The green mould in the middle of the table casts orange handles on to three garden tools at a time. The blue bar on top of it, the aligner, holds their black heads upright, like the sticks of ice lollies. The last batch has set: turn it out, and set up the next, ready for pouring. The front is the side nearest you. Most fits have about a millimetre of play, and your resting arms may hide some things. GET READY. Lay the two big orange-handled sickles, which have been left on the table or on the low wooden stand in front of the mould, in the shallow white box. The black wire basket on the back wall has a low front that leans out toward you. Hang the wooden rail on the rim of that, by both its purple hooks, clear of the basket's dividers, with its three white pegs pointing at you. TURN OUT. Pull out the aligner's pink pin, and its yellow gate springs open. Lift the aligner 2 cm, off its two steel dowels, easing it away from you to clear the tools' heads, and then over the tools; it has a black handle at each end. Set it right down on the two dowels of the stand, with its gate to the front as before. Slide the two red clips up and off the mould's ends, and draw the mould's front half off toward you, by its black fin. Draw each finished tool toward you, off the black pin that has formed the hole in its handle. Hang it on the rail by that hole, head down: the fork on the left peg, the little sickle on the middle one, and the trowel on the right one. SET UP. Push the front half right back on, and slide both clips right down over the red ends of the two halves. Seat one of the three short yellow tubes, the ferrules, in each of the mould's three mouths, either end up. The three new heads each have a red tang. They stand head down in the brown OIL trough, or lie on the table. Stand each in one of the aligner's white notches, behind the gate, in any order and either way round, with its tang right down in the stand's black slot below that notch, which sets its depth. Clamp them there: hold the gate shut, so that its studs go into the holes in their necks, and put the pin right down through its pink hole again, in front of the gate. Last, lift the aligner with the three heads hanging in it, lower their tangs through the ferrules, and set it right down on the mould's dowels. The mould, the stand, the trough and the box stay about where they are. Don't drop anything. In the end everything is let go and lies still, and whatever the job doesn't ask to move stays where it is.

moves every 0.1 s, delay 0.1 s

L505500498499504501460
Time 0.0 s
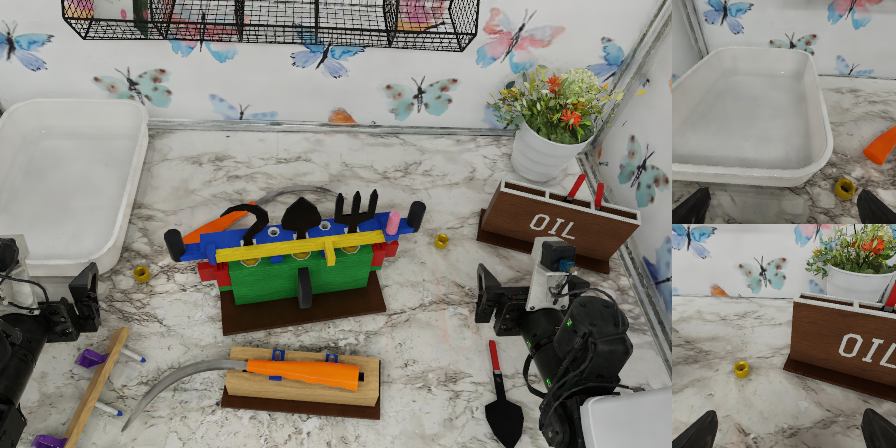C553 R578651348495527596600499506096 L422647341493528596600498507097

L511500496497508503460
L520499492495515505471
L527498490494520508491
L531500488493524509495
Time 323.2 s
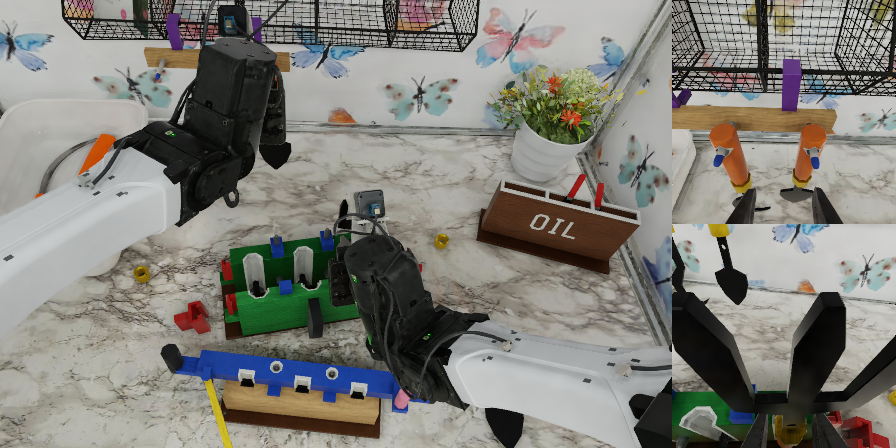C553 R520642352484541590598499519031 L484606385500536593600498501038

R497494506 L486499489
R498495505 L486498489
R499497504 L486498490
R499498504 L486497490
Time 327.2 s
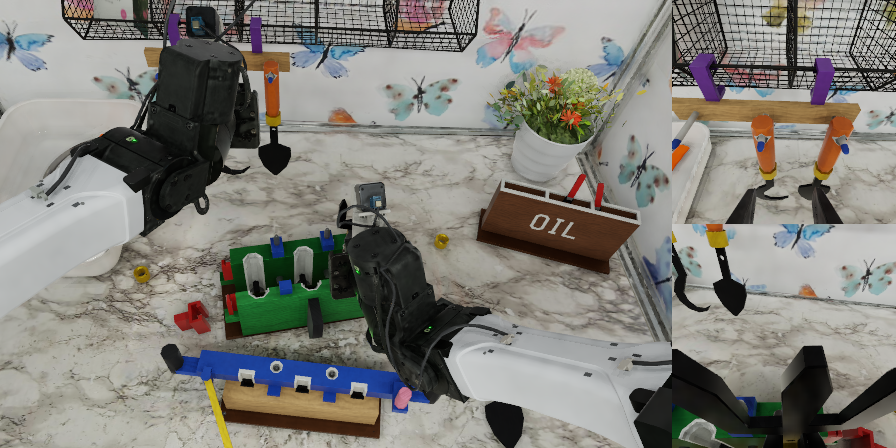C553 R520640354482540590598500519012 L478605381499537593600498502038

R500499500500500500488
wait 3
R500500500498500500490
R501500500495500499490
R501499496496500500490
R502500491497501500490
R503499488
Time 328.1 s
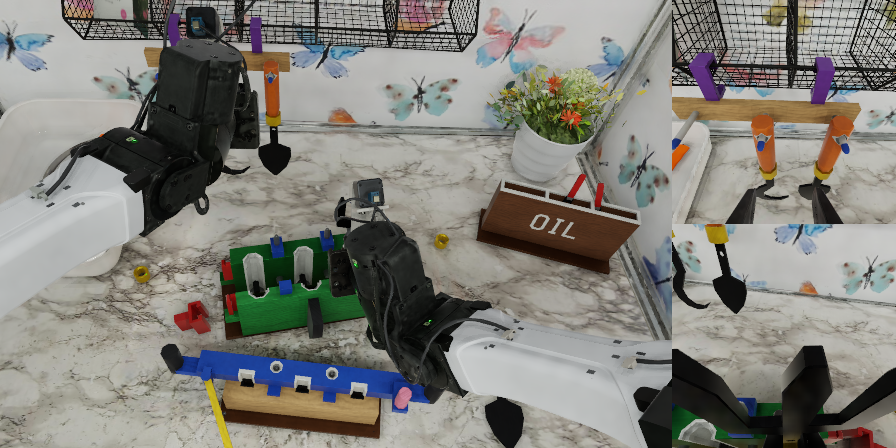C553 R520640354482543589598499520012 L478605381499537593600498502038

R505499486
R506499485
R506499484
R505498486
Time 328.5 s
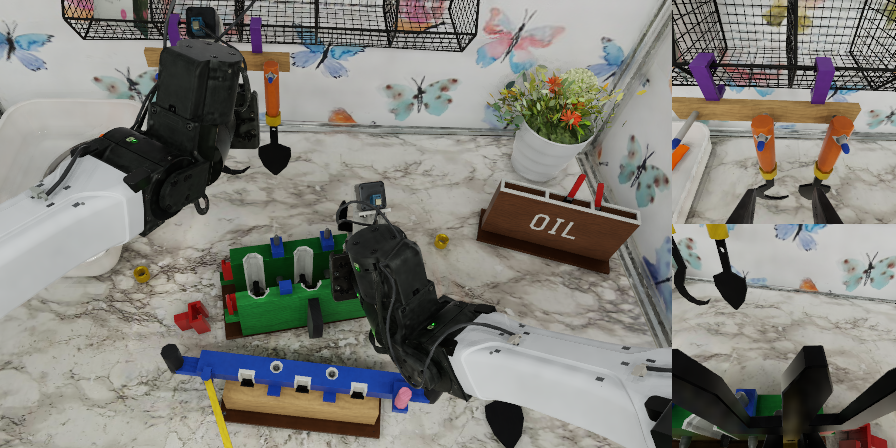C553 R520640352482544588598500520012 L478605381499537593600498502038

R505498489
R505498492
R505498493
R505498493
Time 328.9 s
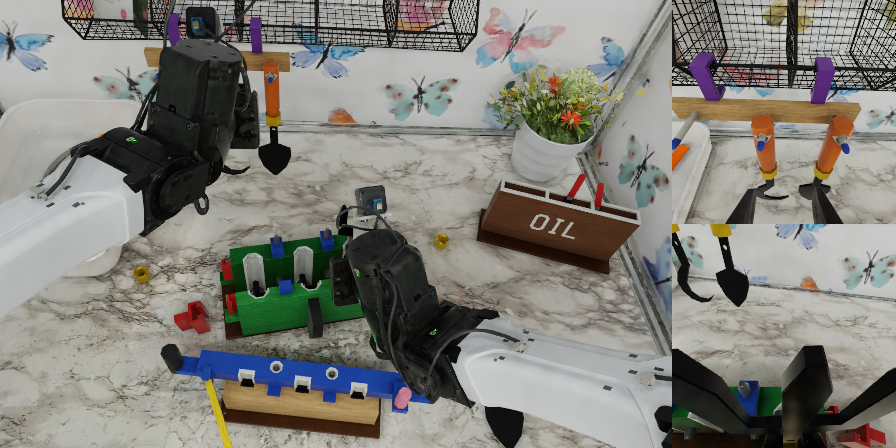C553 R520640351482544588598500520012 L478605381499537593600498502038

R505498494
R505498493
R505498493
R505498494
R505498494
R505498494
R505498494
R505498494
R504498495
R502498497
R501500498
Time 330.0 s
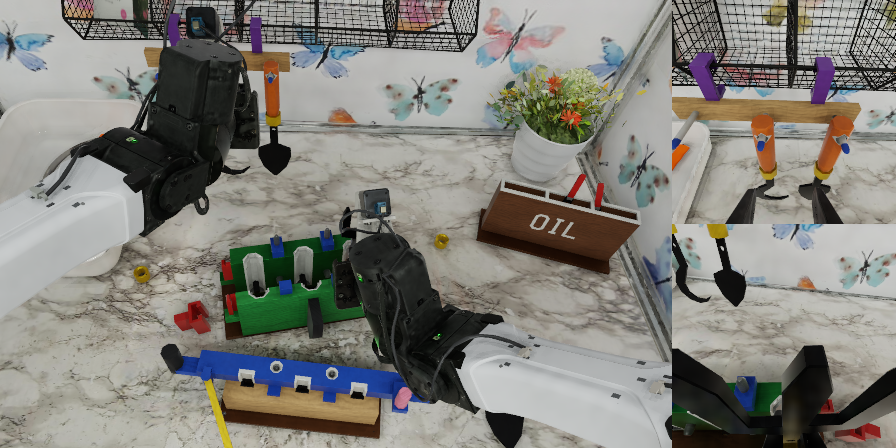C553 R521640349483544588598500519012 L478605381499537593600498502038

hold
hold
hold
hold
